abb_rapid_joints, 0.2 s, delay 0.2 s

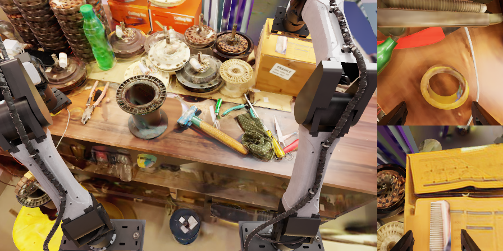R joints -3 125 131 -58 8 10, 555 -283 226, 60 -17 -79, -27 -96 0, 55. L joints 30 120 82 -37 -5 -19, 378 471 15, 19 22 -96, 77 -64 0, 74. Camera -102 11 686, 55 0 -84, 1 -100 1
T_ROB_R: MoveAbsJ [-2.8,125.2,130.7,-58.0,7.8,10.3], vmax, fine, tool0;
T_ROB_R: g_MoveTo 54.8;
T_ROB_L: MoveAbsJ [30.4,119.7,82.5,-37.0,-5.4,-19.2], vmax, fine, tool0;
T_ROB_L: g_MoveTo 73.7;

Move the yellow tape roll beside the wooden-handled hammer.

T_ROB_R: MoveAbsJ [-2.8,124.6,131.2,-57.3,7.8,10.4], vmax, fine, tool0;
T_ROB_R: g_MoveTo 55.8;
T_ROB_L: MoveAbsJ [29.7,119.7,80.2,-27.6,-7.9,-18.9], vmax, fine, tool0;
T_ROB_L: g_MoveTo 72.5;
